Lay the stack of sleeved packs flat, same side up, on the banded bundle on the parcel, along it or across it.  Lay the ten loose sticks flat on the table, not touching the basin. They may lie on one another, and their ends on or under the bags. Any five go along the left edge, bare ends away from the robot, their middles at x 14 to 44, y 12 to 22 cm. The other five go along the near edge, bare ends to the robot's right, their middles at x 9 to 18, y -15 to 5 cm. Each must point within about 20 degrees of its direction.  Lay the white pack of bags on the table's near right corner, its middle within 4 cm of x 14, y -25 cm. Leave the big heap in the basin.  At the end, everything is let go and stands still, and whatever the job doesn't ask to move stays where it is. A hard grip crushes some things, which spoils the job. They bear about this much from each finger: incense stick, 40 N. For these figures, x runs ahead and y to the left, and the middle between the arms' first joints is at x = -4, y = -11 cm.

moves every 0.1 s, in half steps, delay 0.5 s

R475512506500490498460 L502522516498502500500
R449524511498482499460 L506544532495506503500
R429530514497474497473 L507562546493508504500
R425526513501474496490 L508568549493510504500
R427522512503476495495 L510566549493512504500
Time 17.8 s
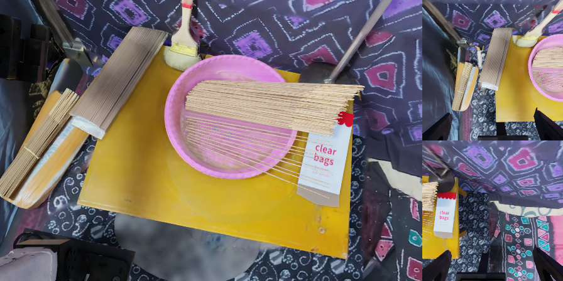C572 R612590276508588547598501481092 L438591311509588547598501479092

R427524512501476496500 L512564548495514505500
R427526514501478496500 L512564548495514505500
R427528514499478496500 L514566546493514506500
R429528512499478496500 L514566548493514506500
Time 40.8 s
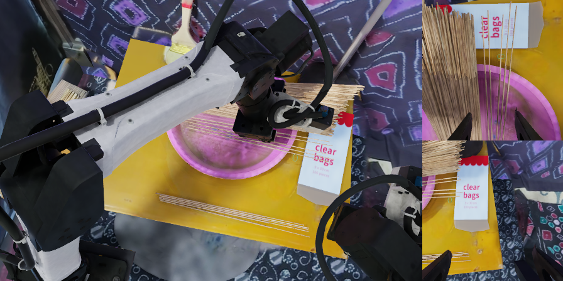C572 R565634262517581556596500472091 L528642302535594494472505404046

L498524500499502504500
L496520499
L496518499
L498516499499502502500
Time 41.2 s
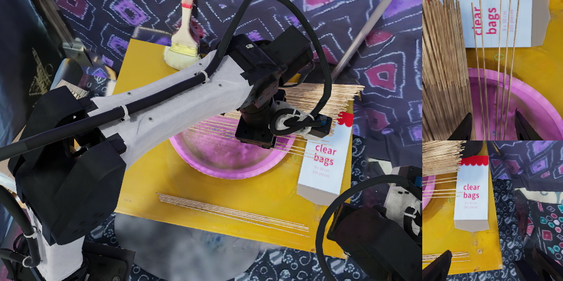C572 R564634262517581556596500472091 L528649301531595492470502404046

L497518497
L495522497497500505500
L497518497
L498510499
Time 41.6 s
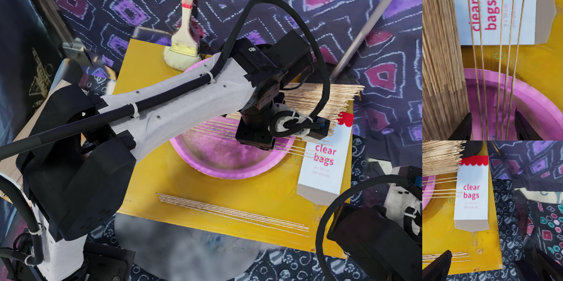C572 R564634262517581556596500472091 L528652301530595491470501404046

L498504500
hold
hold
L500502500500502500495
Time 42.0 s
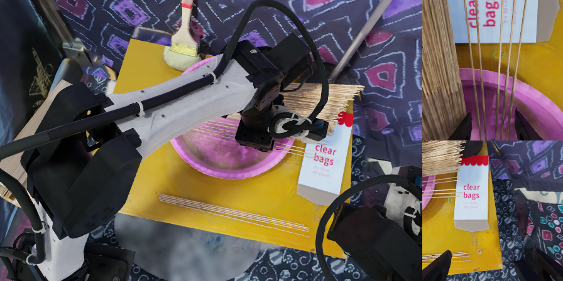C572 R564634262517581556596500472091 L528655301528595490470499404046

L500502500500502500495
L500502500500502500492
L500502500500500500492
L500500500500500500492
L500500500500500500492
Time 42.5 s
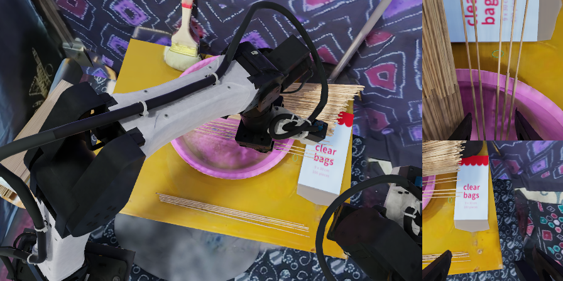C572 R564634262517581556596500472091 L527655301527596490470499404046

L500500500500500500492
L500500500500500500492
L500500500500500500492
L500500500500500500492
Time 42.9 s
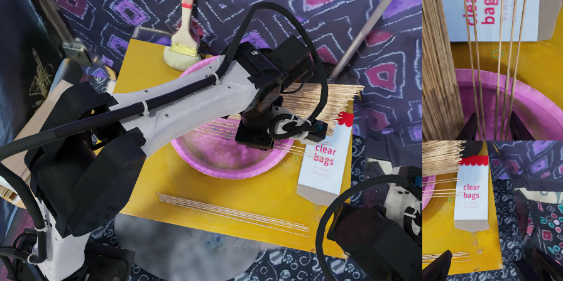C572 R564634262517581556596500472091 L527656301527596490470498405034

L500500500500500500492
L500500500500500500492
L500500500500500500494
hold
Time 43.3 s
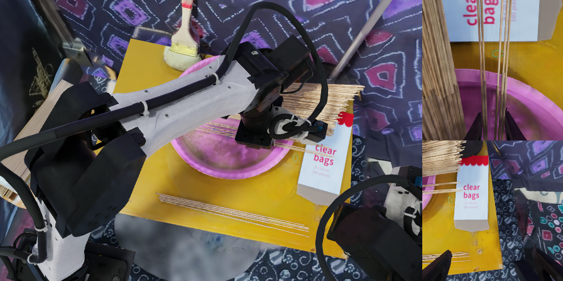C572 R564634262517581556596500472091 L527656301527596490470498405022

hold
hold
L500478502503500497500
L500454502506500492500
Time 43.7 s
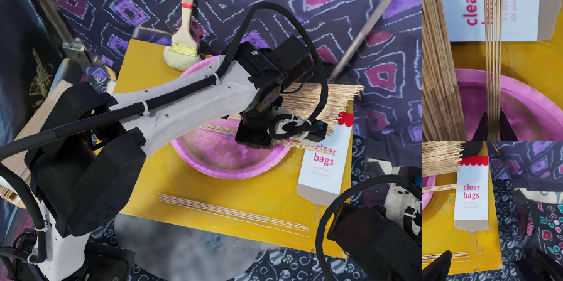C572 R564634262517581556596500472091 L527656301527596490470498405012

L488430503508500508500
L476404504512500522500
L471392516519498526500
L463406526523494525500
L451438525517476518500
L450458523514460507500
L443464518511448501500
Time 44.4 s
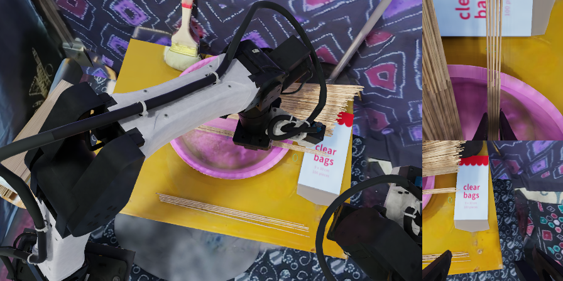C572 R564634262517581556596500472091 L524653299521597487470494405011

L429462514508442498500
L427462520511438495500
L422466519509438494500
L421472516509438496500
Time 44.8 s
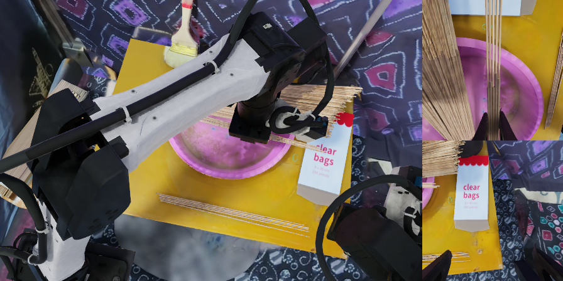C572 R564634262517581556596500472091 L518643300506600493474495404011

L421474516507438496500
L423476515507438496500
L426478517509438496500
L426482517509438496500
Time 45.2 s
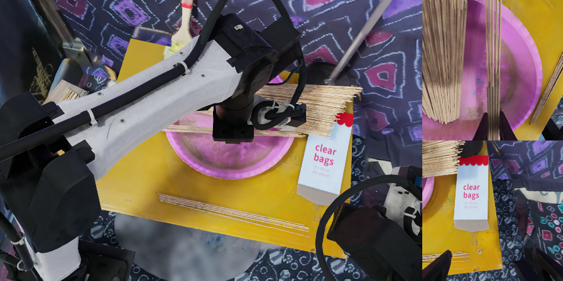C572 R565635262517581556596499472091 L510642300505600495495496400011

L426484517509438496500
L424486519507438496500
L425490521507438496500
L425494523510438498500
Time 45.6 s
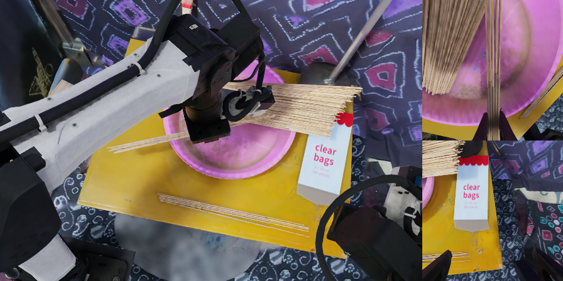C572 R565635262517581556596499472091 L497642301505600498524497403011

L423498523508440498500
R487506522502500501500 L424500525508440498500
R474512546507500502500 L423504530508440498500
R469522557508500500500 L425506529508440500500
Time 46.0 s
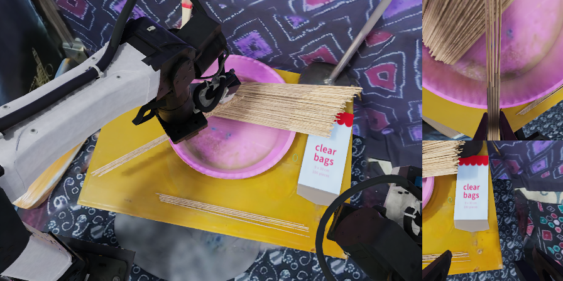C572 R565635262517581556596499472091 L485643302505600500554497416011

R469526559508498498500 L427508529508440500500
R472526561508498498500 L429510528510440500500
R474524560507500496500 L431514530510440500500
R479530555507500494500 L443520527508450500500
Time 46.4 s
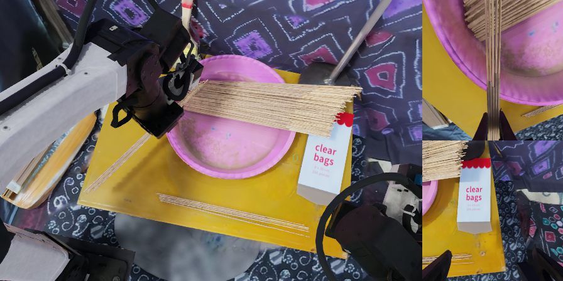C572 R563634265515580558596503471091 L473646305504600502576498435011

R482528550507500496500 L456522523506462500500
R488522542507500496500 L468522518504474501500
R500526525500500494500 L477528514501482504500
R509530512496500491500 L480530511501486504500
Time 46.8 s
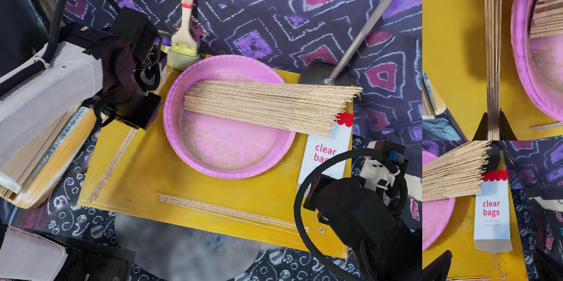C572 R556638276512576564595509471091 L463651309503600504592499460011

R512530505496500491500 L484526508501490504500
R509528504496500493500 L483520506501490504500
R507526504497500495500 L484516508500492502500
R507524504495500495500 L484516508502492501500
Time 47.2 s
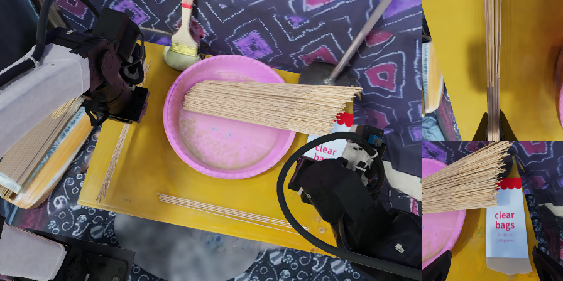C572 R552642284511573567595512472091 L458655313503600507597499476011

R507524502495500495500 L484518508502492501500
R504524501495498497500 L485516506500494502500
R502520500 L485512506500494502500
R500516500 L486506503500494502500
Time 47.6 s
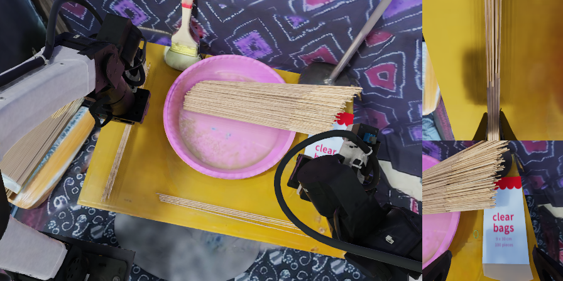C572 R553645286513574566595509472091 L458659314502600507598499478011

R498512500 L486500503502494501500
R498510500 L486500503502494501500
R498508500 L486500503502494501500
R498508500 L486498503502494501500
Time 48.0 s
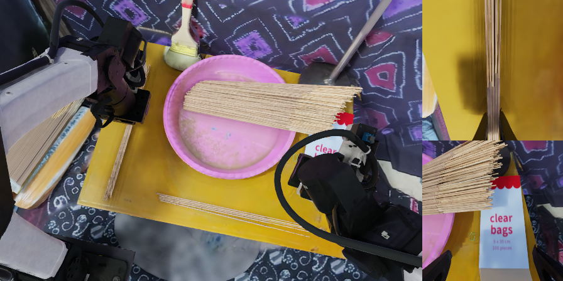C572 R554648286514574566595508471091 L457662315502600507598499479011

R498506500 L490498502
L493496504
L497496503
L499496502
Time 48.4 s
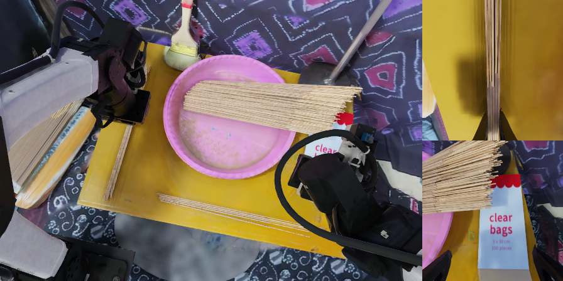C572 R554648286513574565596508472091 L457662315502600506598499479011

L500496502
L500496502
L500496502
L500496502
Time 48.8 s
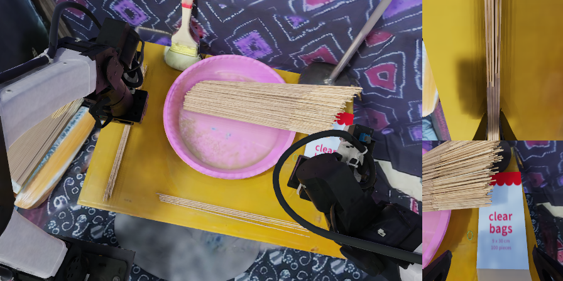C572 R554649286514575564596507472091 L456663315502600507598500481011

L500496502
L500496502
hold
hold
L500496502
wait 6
L500500500500500500519
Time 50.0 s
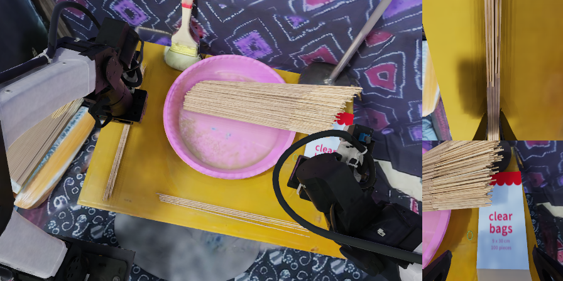C572 R554650286514575564596507472091 L455662315501600507598500482011

L500500500500500500519
L500500500500500500511
hold
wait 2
R506516500498500499500 L503478505508500498500
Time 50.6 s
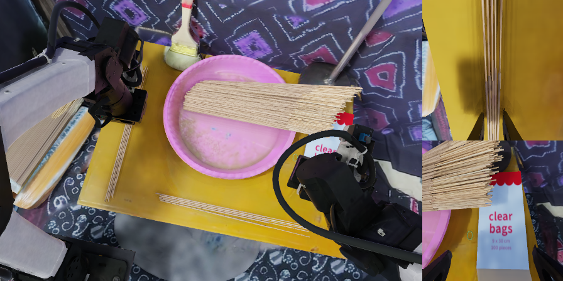C572 R554650286514575564596507472091 L455662315501600507598500482024

R510534500495500497500 L505458511513500495500
R515546494491500496500 L502432508511500495500
R519554485488498495500 L498422500505500497500
R519552479488498493500 L499426502
